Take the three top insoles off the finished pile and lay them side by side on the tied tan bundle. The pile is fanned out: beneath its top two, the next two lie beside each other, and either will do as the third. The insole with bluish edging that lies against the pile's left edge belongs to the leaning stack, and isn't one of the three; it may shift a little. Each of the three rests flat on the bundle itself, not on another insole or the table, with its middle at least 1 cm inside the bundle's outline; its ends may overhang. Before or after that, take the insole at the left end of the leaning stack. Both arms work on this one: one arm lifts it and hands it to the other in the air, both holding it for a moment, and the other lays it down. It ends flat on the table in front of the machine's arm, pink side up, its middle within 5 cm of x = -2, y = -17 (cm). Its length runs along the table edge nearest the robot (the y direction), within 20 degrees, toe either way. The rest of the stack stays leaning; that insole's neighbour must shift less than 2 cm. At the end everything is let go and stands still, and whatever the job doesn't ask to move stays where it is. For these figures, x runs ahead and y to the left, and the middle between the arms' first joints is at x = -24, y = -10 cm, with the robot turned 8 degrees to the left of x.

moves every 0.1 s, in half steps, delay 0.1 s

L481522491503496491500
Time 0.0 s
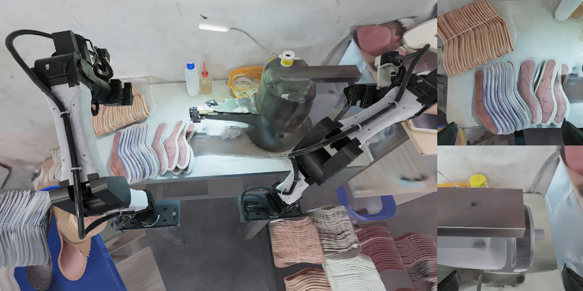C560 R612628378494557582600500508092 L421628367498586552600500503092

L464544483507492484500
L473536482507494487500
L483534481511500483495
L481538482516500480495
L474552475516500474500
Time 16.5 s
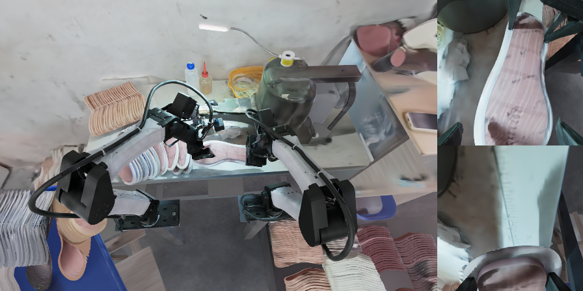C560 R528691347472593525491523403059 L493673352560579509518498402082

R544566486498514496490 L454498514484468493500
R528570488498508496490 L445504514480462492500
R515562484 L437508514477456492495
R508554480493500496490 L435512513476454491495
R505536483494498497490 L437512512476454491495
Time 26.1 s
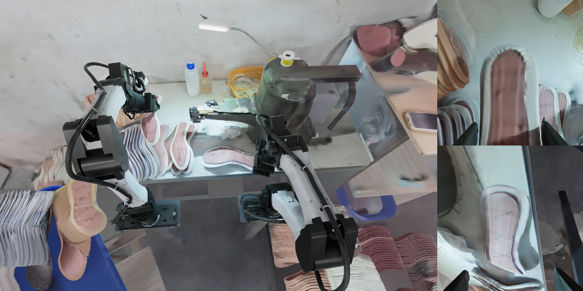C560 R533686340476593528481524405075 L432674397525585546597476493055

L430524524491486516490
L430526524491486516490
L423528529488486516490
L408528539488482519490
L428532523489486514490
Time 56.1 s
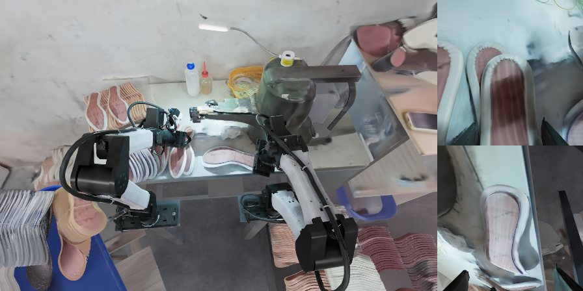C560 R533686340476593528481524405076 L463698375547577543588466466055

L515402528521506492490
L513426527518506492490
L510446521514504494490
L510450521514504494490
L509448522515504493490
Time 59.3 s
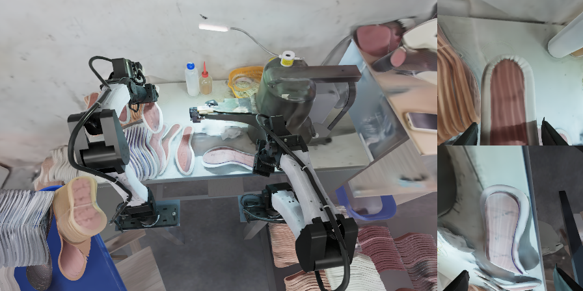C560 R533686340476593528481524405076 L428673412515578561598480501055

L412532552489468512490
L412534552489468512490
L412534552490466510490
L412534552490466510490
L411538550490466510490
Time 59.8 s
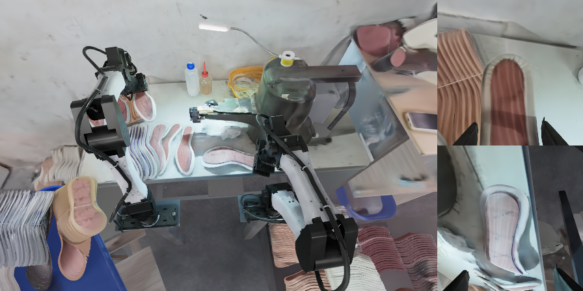C560 R533686340476593528481524405076 L415673424502579561598486516055

L411542550492466512490
L418544543490470510490
L436566530490474507490
L450582524492480506490
L472590518493486504490
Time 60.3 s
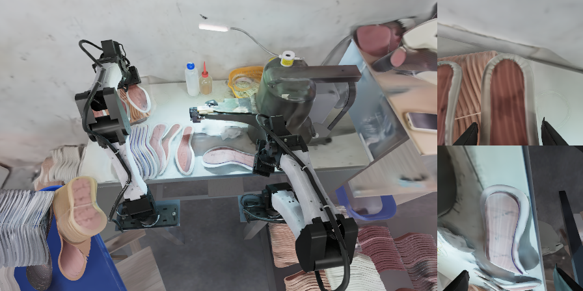C560 R533686340476593528481524405076 L403677435490580559595491528055

L491588516493492504490
L493572507493492502490
L491570497490492502490
L491564492490492502490
L491558492490492502490
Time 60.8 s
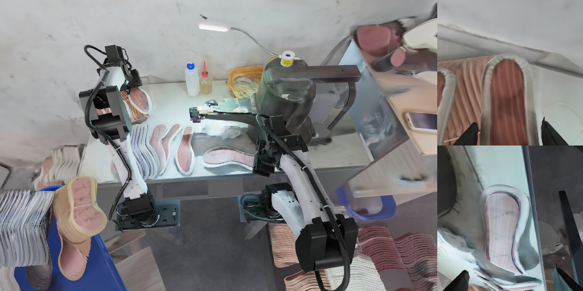C560 R533686340476593528481524405076 L401683438488579560595491530055

L493558487489492500520
L493558487489492500520
L493558487489492500515
L493558487489492500500
L494552486489492500500
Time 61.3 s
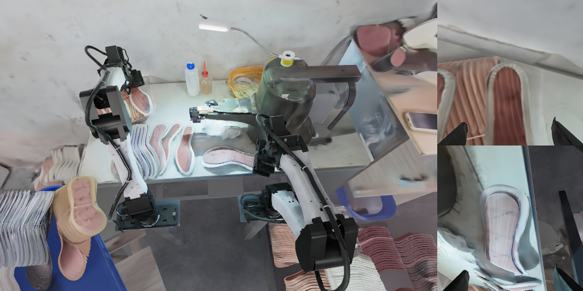C560 R533686340476593528481524405076 L401685439488579559595492531074

L496536490492494500500
L498492496501496501500
L501458499509500503500
L505424491513500504500
L508388483517502505500
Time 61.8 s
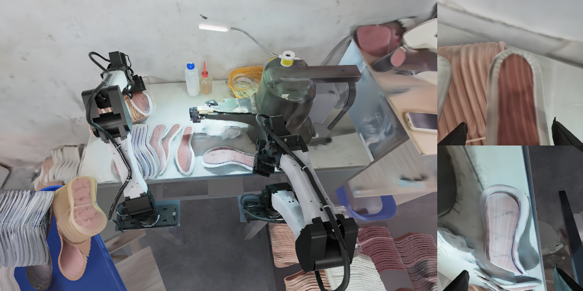C560 R533686340476593528481524405076 L400691437486582555594493534074

L516366460513502504500
L521356443507502501500
L521376443503502500500
L519402454503502500500
L515436473
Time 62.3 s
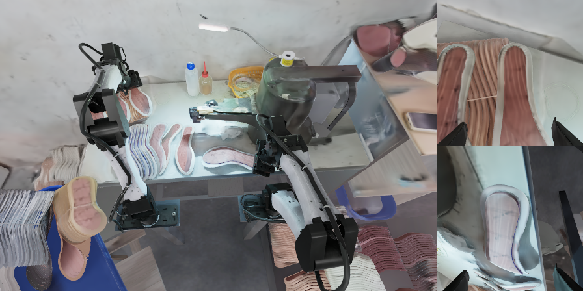C560 R533686340476593528481524405076 L402675427486582555594494534074

L510450487
L508456491506502500500
L507456493507502501500
L507454496507502501500
L507452496507502501500
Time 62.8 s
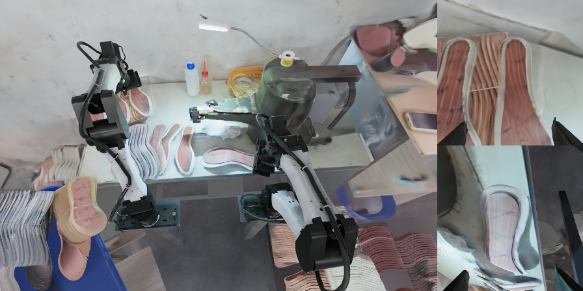C560 R533686340476593528481524405076 L403674425486584553594494535074

L506456497507502501500
L503464503507502501500
L502478504
L502490504
L502494504
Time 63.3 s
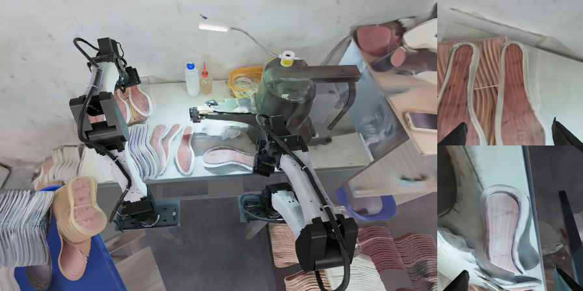C560 R533686340476593528481524405076 L403669424486582555594493534074

L502496504
L502498504
hold
hold
L500504500
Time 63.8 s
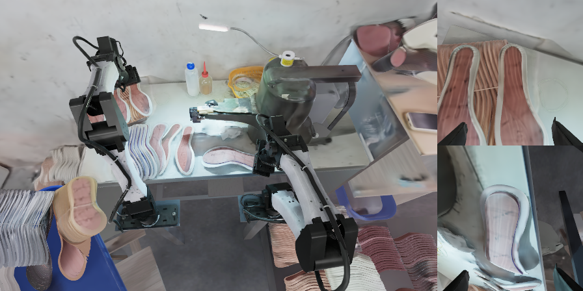C560 R533686340476593528481524405076 L403668425486582556594493534074

L500504500
L500504500
L500504500
L500504500
hold
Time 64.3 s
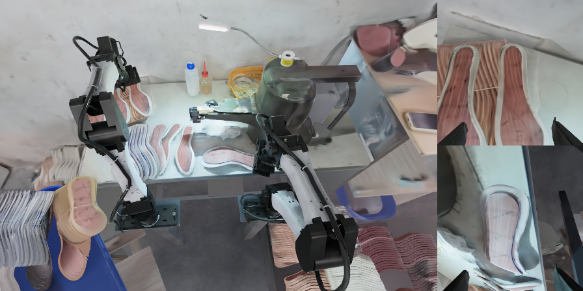C560 R533686340476593528481524405076 L403668425486582556594493534074

hold
hold
hold
hold
hold
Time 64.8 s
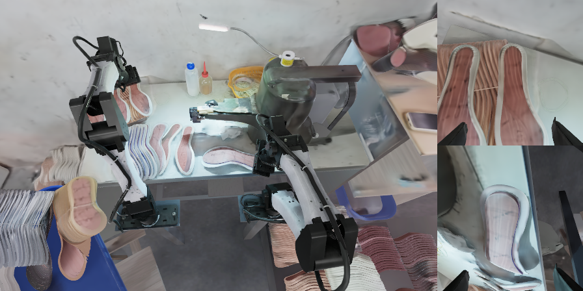C560 R533686340476593528481524405076 L403668425486582556594493534074

hold
hold
hold
hold
hold
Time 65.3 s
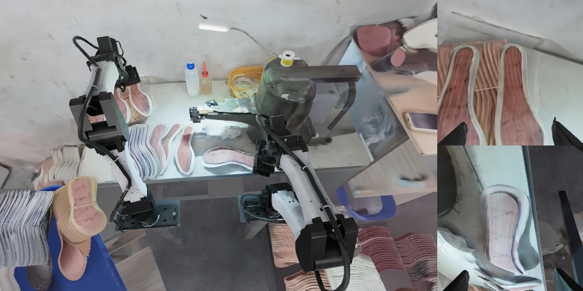C560 R533686340476593528481524405076 L403668425486582556594493534074

done
